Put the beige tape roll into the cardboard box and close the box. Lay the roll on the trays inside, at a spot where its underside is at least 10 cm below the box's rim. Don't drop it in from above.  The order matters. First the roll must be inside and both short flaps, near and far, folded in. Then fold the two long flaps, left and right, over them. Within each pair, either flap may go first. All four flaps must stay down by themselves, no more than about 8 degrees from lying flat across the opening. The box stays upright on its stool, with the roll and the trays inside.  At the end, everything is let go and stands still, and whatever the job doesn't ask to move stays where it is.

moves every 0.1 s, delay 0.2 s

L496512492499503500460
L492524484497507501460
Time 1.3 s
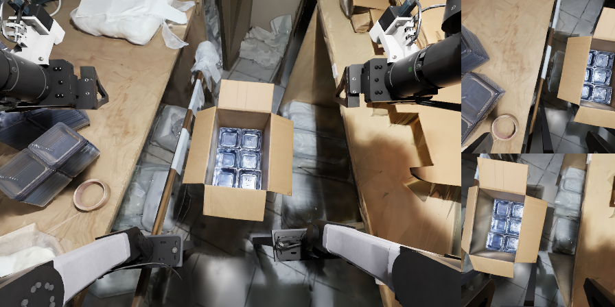C566 R562578317498590544600499507092 L427578313500590544600498504092

L490530478497510501468
L489527477500512501488
L491524478501514502494
L492524480501515502500
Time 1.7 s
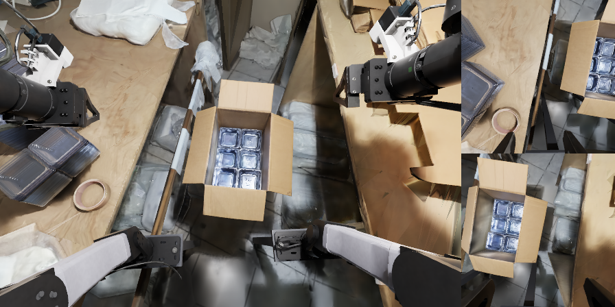C566 R562578317498590544600499507092 L424589306502593537600498501043

L492526481501517501500
L492528481501517501500
L492528481501517501500
L493527481501517501500
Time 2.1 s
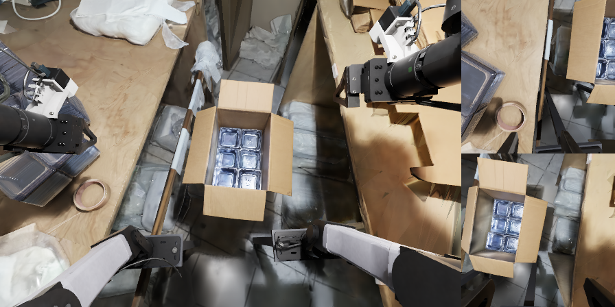C566 R562578317498590544600499507092 L419599298505594533600498491042

L493527480501517502500
L493527480501517501500
L493528480501517501500
L492529480501517501500
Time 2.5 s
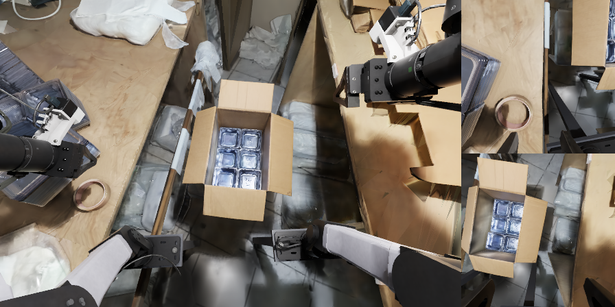C566 R562578317498590544600499507092 L415610290508596528598498480042

L493528480501517501500
L494530481500517501500
L494531482500517501500
L495531484500515500500
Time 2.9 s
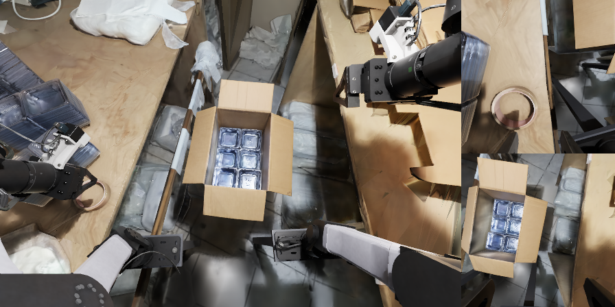C566 R562578317498590544600499507092 L411621283510596525595498470042

L497521490500512500500
L498518493501510500500
L499516494501508500500
L500519492500506498500
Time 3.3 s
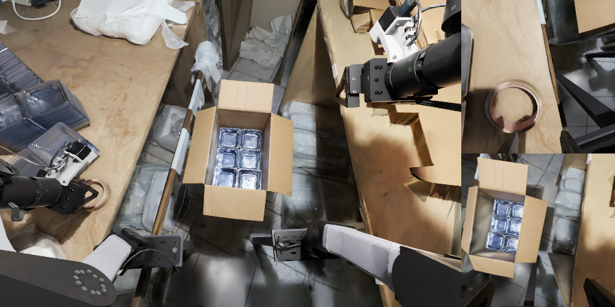C566 R562578317498590544600499507092 L409628279510597523591500460042

L501517493499505498500
L502514494499505498500
L502511495499504498500
L502511494499503498500
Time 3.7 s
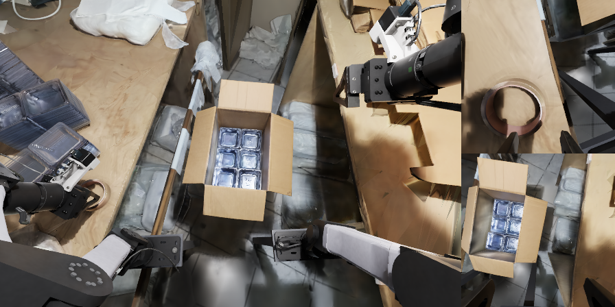C566 R562578317498590544600499507092 L407634277511597523590500456042

L503511493499503498500
L504511492499503497500
L504510493499503497500
L504507494499502497500
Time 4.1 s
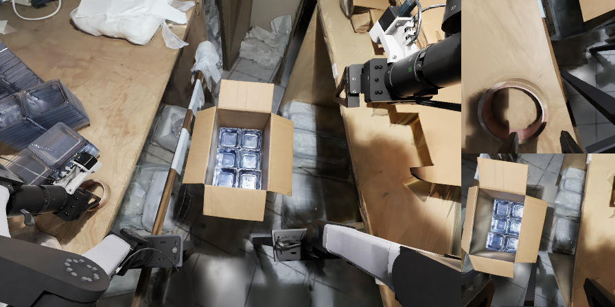C566 R562578317498590544600499507092 L407636276510597523589501454042

L505504496499502497500
L506503496499501497500
L507502496498501497500
L507502495498501496500
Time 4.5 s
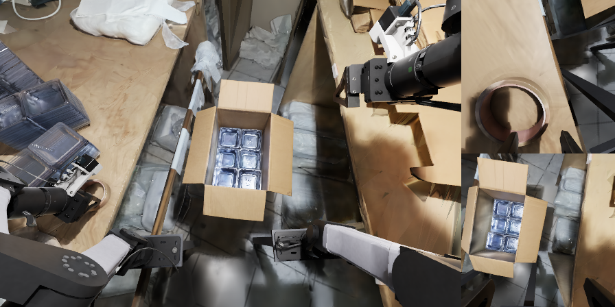C566 R562578317498590544600499507092 L406638276510597523588502453042

L507502495498501496500
L507502495498501496500
L507501496499501497500
L507501496499500497500
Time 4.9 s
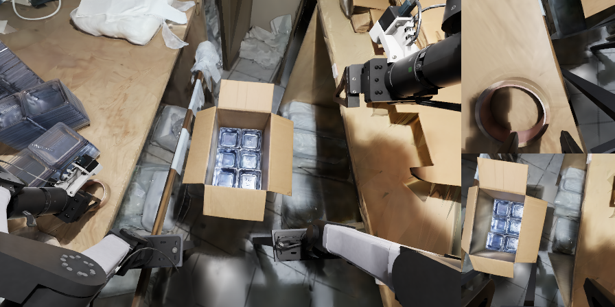C566 R562578317498590544600499507092 L406638276511597522588501453042

L506501497
L504500498
L502499499
hold
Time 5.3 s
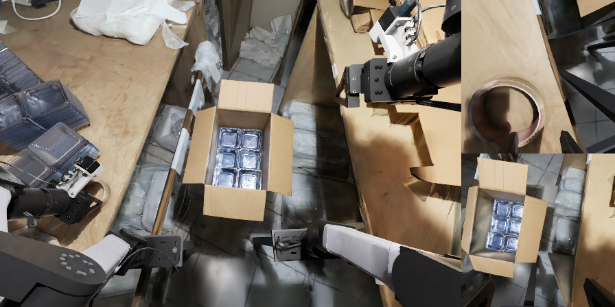C566 R562578317498590544600499507092 L407638275513597521588499453042

hold
hold
hold
hold
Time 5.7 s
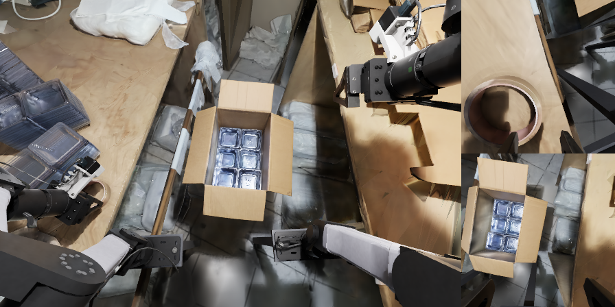C566 R562578317498590544600499507092 L408638275514597521588498453042

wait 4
L500508501
L499514501
L497518502
L493513504
L491512505501500503500
L491511505501500503500
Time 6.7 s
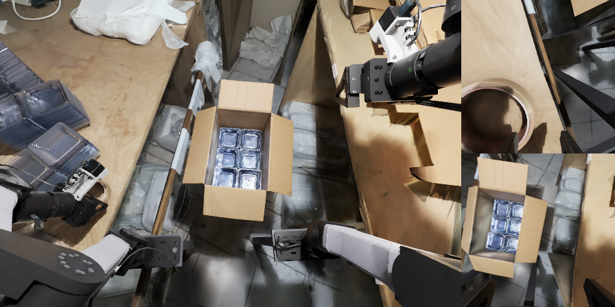C566 R562578317498590544600499507092 L409642273516597520588495453042

L492512504
L492512504
L492512504
L492512504
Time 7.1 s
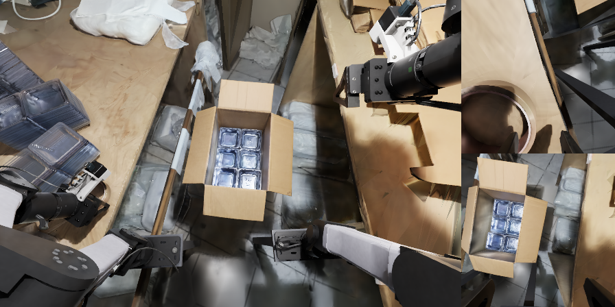C566 R562578317498590544600499507092 L409645274515597520588496453042

L493510504
L493507504
L493505504
L494504503
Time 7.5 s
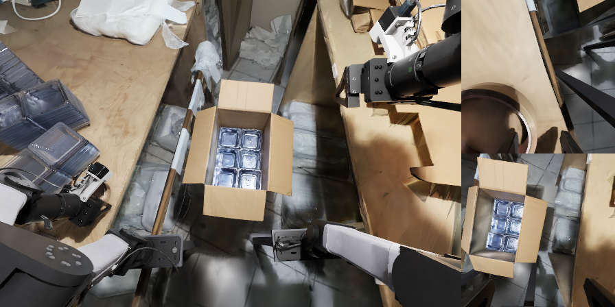C566 R562578317498590544600499507092 L409647274515597520588496453042

L495504503
L496503502
L497502502
L498501501
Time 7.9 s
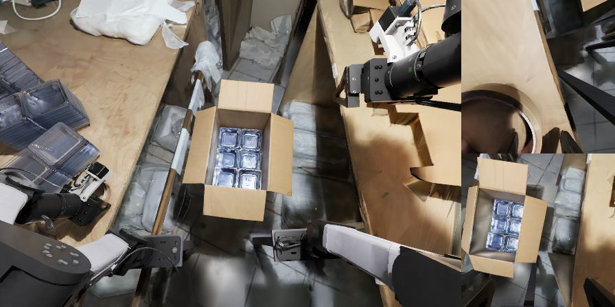C566 R562578317498590544600499507092 L408648275514597521588498453042

hold
hold
hold
R499512509500497502500 L500500499500500500460
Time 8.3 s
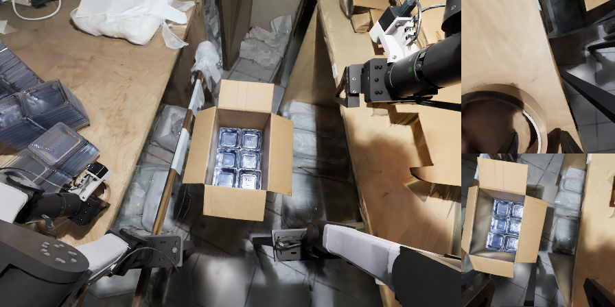C566 R562578317498590544600499507092 L407648275513597521588499453042

R497524518501495505500 L500499499500500500460
R497522518501495505500 L500499499500500500480
R496522525503493507500 L502499498499500499492
R494522531505492508500 L502499498499500499492
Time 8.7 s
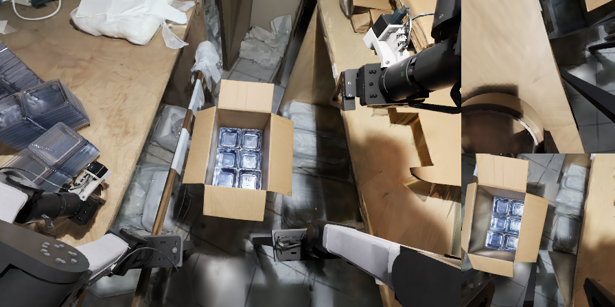C566 R563585319495591541600501508092 L407648275513597522588499453010

R494518526505493507500 L501499498499500499492
R493522529505492508500 L501499498
R493523531506491508500 L502498498
R494518526505492507500 L502498498
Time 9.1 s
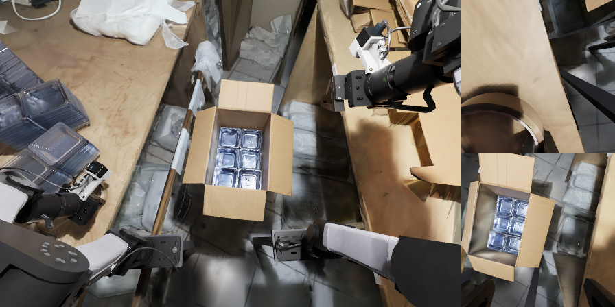C566 R562592325489591541599506514092 L407648275513597522588499453010

R493522528505492508500 L504484500499501499492
R492523530506491509500 L506470501499502500492
R493518525505493508500 L504470502
R493520525504492508500 L511472511501508502492
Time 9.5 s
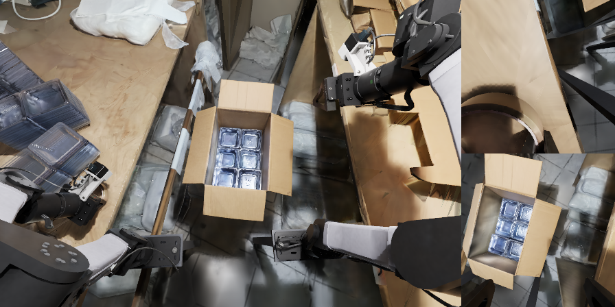C566 R561600331482589541597511520092 L408646274516597520588496453010

R493519526505492508500 L524479517501514501492
R493519524505492508500 L527482518500514500492
R493522524504492509500 L528483521501513501492
R493521524504492509500 L528485523502512502492
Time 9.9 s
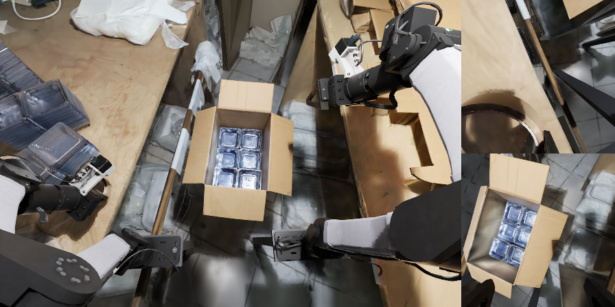C566 R560608338475588541596516525092 L415640278518597518580496440010

R493521524505492509500 L530488526502513502492
R492522523504492509500 L531490527503512502492
R491522523504492509500 L530491529503511502492
R491522523504492509500 L530492531504510503492
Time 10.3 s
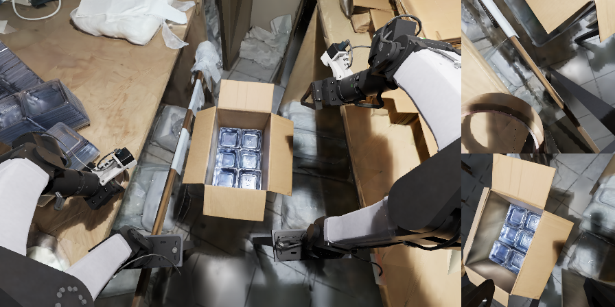C566 R560615344468586540593520530092 L426639284522597513567494426009

R493514518504494508500 L518492528504505503492
R493513518505494508500 L517495530505505503492
R493513520505493508500 L520497534506506502492
R493518523504493509500 L528498539507510502492
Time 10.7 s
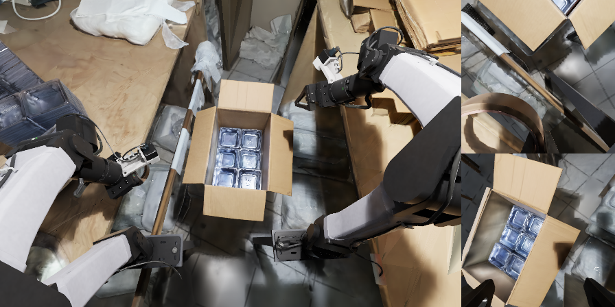C566 R558622348462584539590524535092 L436638288524597507557492418009

R494513519503494508500 L521496535507507502492
R494509521505494508500 L521496537508506502492
R494505525507493508500 L524497539508507502492
R493509528507493509500 L531499542508510501492
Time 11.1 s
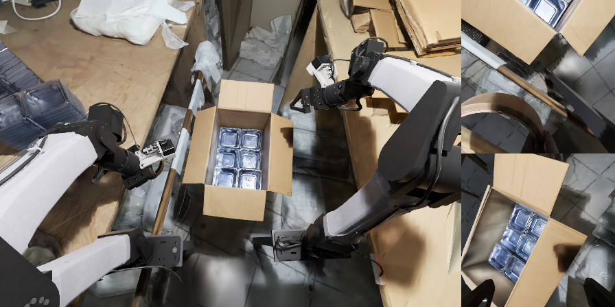C566 R557631351457583535588530538092 L445640294524597504547492412009

R494507522506494508500 L524497537508507500492
R493508521505494508500 L524497538508507500492
R493507523506493508500 L528498539508508500492
R492511527506493509500 L535500543508511500492
